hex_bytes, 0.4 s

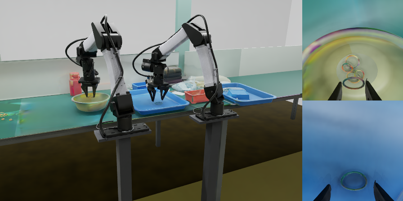R 36 424 1380, -3 100 2, 83 1 55, 59. L -321 386 1321, -2 99 14, 100 2 -1, 32. Camera 455, 0 30 95, 100 0 0

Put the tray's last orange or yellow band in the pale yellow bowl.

7E280B8507F97B78005747B781E9327F57E97F7B4C
